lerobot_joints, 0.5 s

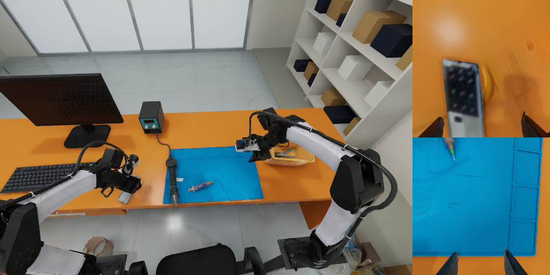R joints 18 104 87 -57 -21 -72, 360 -220 142, 13 42 -90, 99 2 16, 43. L joints -15 89 52 -33 4 10, 315 304 59, 31 -15 -94, -43 -90 0, 73. Camera -78 -3 806, 64 -4 -76, -8 -100 -1
{"right_j1.pos": 17.7, "right_j2.pos": 104.1, "right_j3.pos": 86.8, "right_j4.pos": -57.5, "right_j5.pos": -20.6, "right_j6.pos": -72.3, "right_grip.pos": 47, "left_j1.pos": -15.0, "left_j2.pos": 89.3, "left_j3.pos": 51.9, "left_j4.pos": -33.2, "left_j5.pos": 4.5, "left_j6.pos": 10.2, "left_grip.pos": 79}

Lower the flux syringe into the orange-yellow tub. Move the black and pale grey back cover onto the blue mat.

{"right_j1.pos": 27.8, "right_j2.pos": 109.6, "right_j3.pos": 88.5, "right_j4.pos": -54.1, "right_j5.pos": -22.5, "right_j6.pos": -65.5, "right_grip.pos": 48, "left_j1.pos": -10.3, "left_j2.pos": 89.6, "left_j3.pos": 48.3, "left_j4.pos": -28.9, "left_j5.pos": 5.1, "left_j6.pos": 11.8, "left_grip.pos": 80}
